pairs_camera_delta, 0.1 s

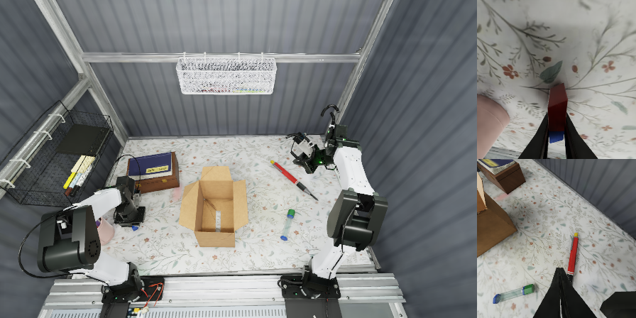R 230 11 863, -57 13 82, 60 -61 51, 0. L -424 268 887, -11 64 76, 99 -1 15, 17. Camera 877, 0 -64 -77

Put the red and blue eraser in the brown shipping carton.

R: position x=+0 y=+0 z=+0 | L: position x=+4 y=-4 z=-37 rotation rx=-4.1 ry=+0.3 rz=-1.1 grip=-17
